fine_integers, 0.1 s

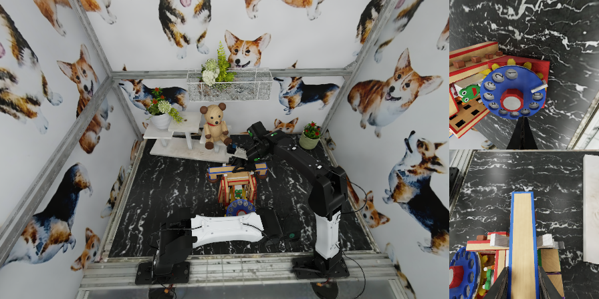R 353 17 203, -6 71 -70, 100 5 -3, 31. L 136 -49 139, 50 3 -86, -86 -5 -50, 0. Camera -130 71 884, 65 -2 -76, -3 -100 0
35346,1734,20301,-16998,-17753,-6882,3102,13579,-4869,13907,-19723,18585,-4978,0

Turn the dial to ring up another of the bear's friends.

34956,1928,20203,-16817,-17757,-7128,0,13578,-4863,13901,-19722,18585,-4975,25
